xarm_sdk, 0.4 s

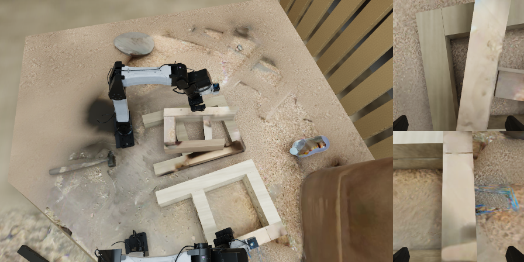R 382 -353 173, 58 6 -81, 9 -100 0, 93. L 403 287 182, 36 9 -93, -7 -99 -13, 94. Camera 242 -306 1106, 10 43 -90, 97 -23 0
right.set_servo_cartesian([382.2, -352.9, 173.3, -179.9, -35.4, 5.3])
right.set_gripper_position(839)
left.set_servo_cartesian([403.3, 287.2, 182.3, -172.0, -20.4, -7.1])
left.set_gripper_position(845)

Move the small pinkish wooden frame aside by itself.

right.set_servo_cartesian([383.1, -352.6, 175.2, -180.1, -35.9, 5.6])
right.set_gripper_position(850)
left.set_servo_cartesian([375.6, 283.7, 157.3, -175.6, -13.2, -9.5])
left.set_gripper_position(843)
